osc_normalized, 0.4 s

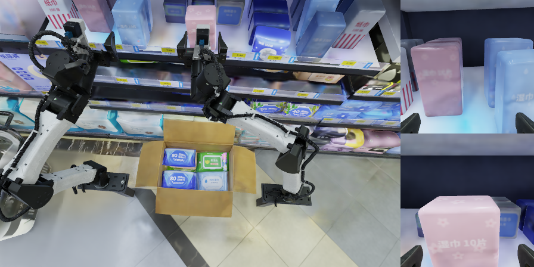R 364 -1 499, 98 3 19, 3 -100 1, 93. L 361 321 485, 99 -4 11, -4 -100 -4, 93. Camera -149 -21 966, 39 1 -92, 7 -100 2

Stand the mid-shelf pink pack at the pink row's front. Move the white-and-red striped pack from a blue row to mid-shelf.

[-0.067, -0.214, 0.003, -0.001, -0.004, 0.002, -0.99, -0.026, -0.331, -0.001, 0.007, 0.002, -0.007, -1.00]
